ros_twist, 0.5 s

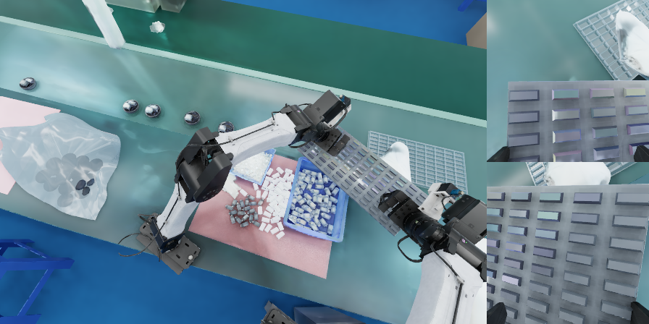R 427 -254 155, 53 21 -82, -6 -96 -28, 95. L 529 -4 143, 57 -36 -74, -28 -93 24, 95. Camera 63 -7 798, 33 24 -91, 59 -81 0

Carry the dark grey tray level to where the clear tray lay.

right_twist: {linear: {x: -0.048, y: -0.057, z: -0.001}, angular: {x: 0.01, y: -0.01, z: -0.12}}
right_gripper: {position: 0.094}
left_twist: {linear: {x: -0.026, y: -0.067, z: 0.008}, angular: {x: 0.01, y: -0.02, z: -0.12}}
left_gripper: {position: 0.095}
